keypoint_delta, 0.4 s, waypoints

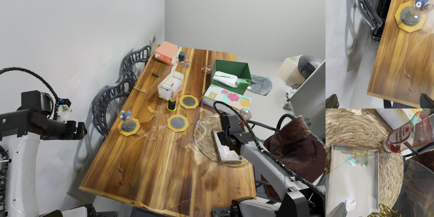R 351 673 399, 44 70 56, 85 -53 1, 79. L -355 522 317, -1 90 44, 100 0 3, 93. Camera 825, 0 76 64, 100 0 0

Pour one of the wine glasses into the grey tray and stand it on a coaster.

R529494485550476495477513493
